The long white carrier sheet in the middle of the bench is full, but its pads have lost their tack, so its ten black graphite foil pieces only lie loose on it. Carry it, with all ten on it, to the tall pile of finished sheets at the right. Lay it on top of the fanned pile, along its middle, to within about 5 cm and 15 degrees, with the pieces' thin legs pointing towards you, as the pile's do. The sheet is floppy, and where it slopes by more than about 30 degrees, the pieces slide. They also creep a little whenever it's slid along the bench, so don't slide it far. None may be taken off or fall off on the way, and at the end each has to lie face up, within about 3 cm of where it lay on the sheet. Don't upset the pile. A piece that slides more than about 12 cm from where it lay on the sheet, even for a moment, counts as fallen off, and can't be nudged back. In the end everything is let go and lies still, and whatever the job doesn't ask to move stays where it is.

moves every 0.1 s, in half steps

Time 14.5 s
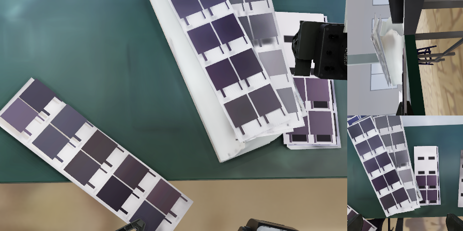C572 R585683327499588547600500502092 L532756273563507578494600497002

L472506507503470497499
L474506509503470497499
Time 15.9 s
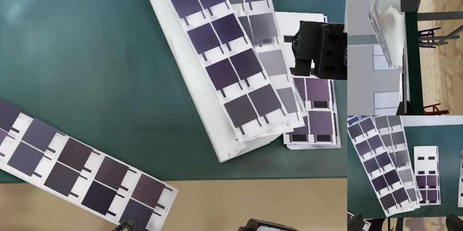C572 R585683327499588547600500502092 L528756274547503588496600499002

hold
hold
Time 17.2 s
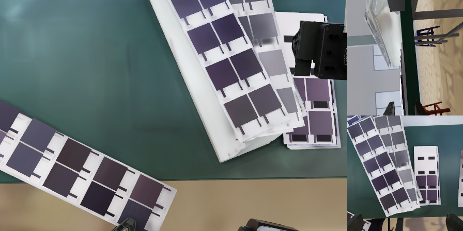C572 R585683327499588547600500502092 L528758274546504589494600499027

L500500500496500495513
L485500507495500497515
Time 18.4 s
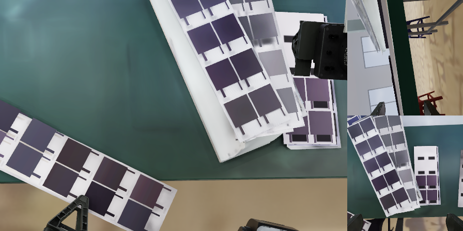C572 R585683327499588547600500502092 L506760283541515590487599490044

L468488524489500493500
L475488520492500494500
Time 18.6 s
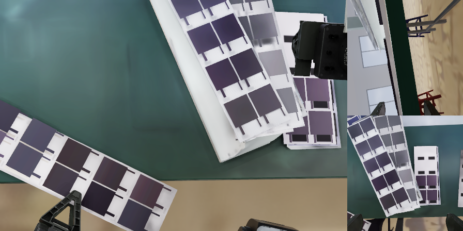C572 R585683327499588547600500502092 L504760284541516590487598488044

L480486517494500492500
L483486514494500492500
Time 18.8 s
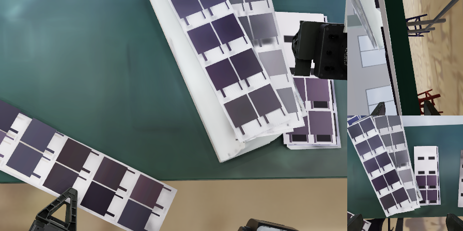C572 R585683327499588547600500502092 L502760285540517590487598487044

L483484514494500492500
L483482514494502492500
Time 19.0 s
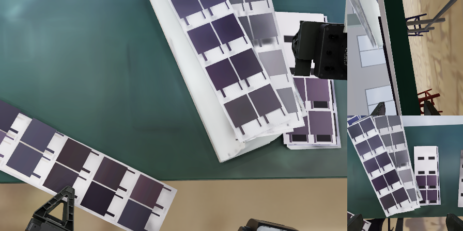C572 R585683327499588547600500502092 L501760286540518590487598487044

L481484515495502491500
L486486511496502493500
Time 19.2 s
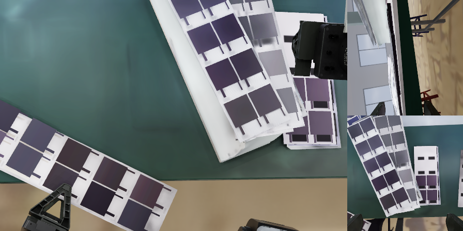C572 R585683327499588547600500502092 L500759287541517590490598486044

L489490509
L492494506
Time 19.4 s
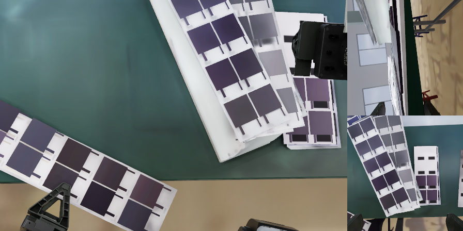C572 R585683327499588547600500502092 L500759287541517590490598486044

L494492508
L494492508
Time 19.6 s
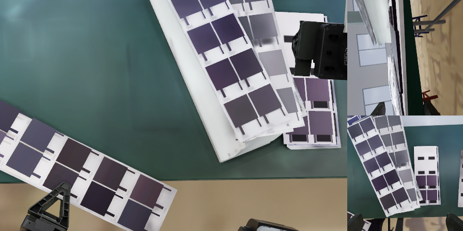C572 R585683327499588547600500502092 L500759287541517590490598486044

L492492506
L497492503
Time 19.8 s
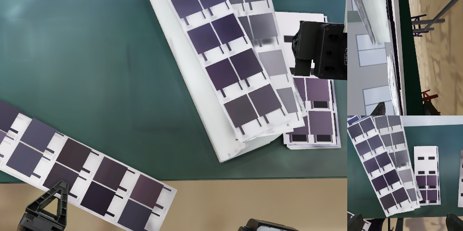C572 R585683327499588547600500502092 L499759288541518590489598485044

L501490502
L503492500
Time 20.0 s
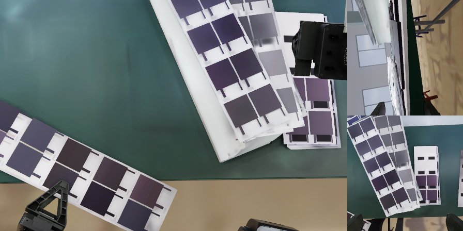C572 R585683327499588547600500502092 L499758288541518589490598485044

L501496502
hold
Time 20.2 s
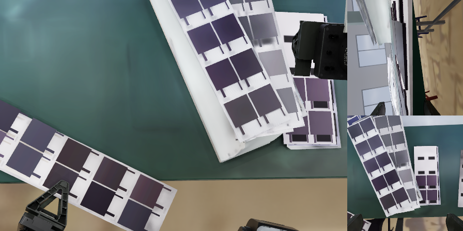C572 R585683327499588547600500502092 L499758288541518589490598485044

hold
hold
L497498497500498500488
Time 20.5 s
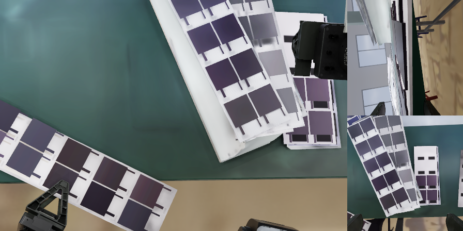C572 R585683327499588547600500502092 L499758288541518589490598485041

L496496495500498500488
L496494495500498500484
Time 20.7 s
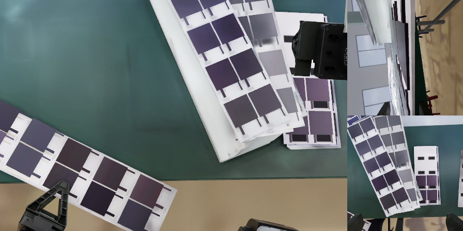C572 R585683327499588547600500502092 L499757288541518589489598485031

L496492495499498498490
L495490497499498498488
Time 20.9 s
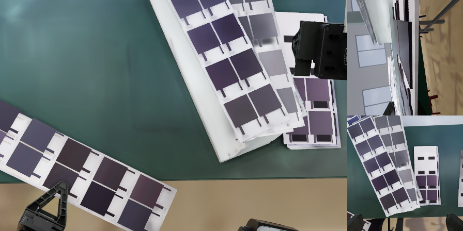C572 R585683327499588547600500502092 L499757288541519589489598485022

L496488498500498497492
L497490497500498497490
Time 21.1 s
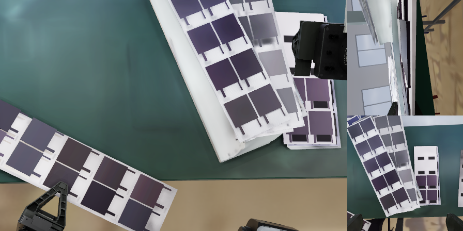C572 R585683327499588547600500502092 L499756288541518589490598485015

L497492497500498500494
L497492497500498500495
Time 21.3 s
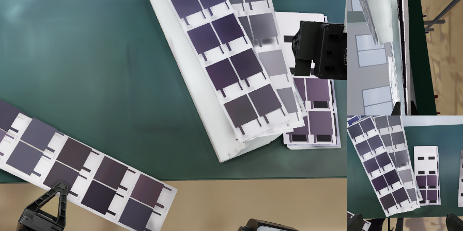C572 R585683327499588547600500502092 L499755288541519589489598485009

L497492497
L496496498500498497492
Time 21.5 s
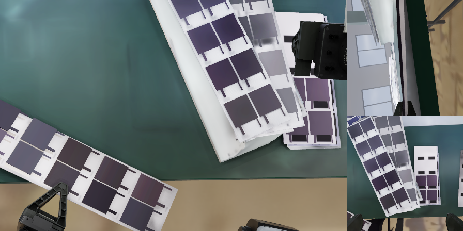C572 R585683327499588547600500502092 L499754288541518589490598484005

L496498498500498500495
L496490498
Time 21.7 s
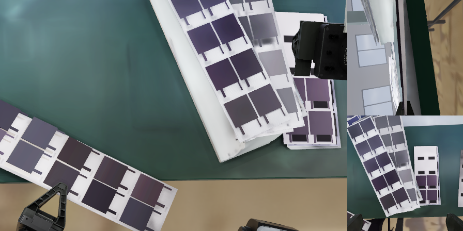C572 R585683327499588547600500502092 L499754288541519589489598485003

L497482497
L497464497
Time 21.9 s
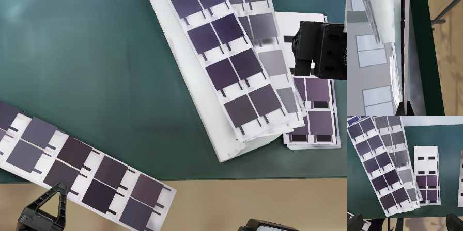C572 R585683327499588547600500502092 L499752288541519589488598485003

L497452497
L503434500501500494498
